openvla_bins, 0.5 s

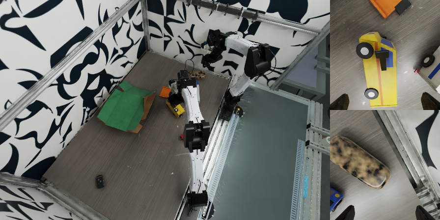R 294 -314 1123, -15 30 94, 83 -48 29, 74. L 78 -48 990, -13 30 95, 85 -45 26, 92. Camera 944, 0 -50 -87

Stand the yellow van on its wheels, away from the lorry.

128 128 128 128 128 128 205 123 133 144 143 117 128 212
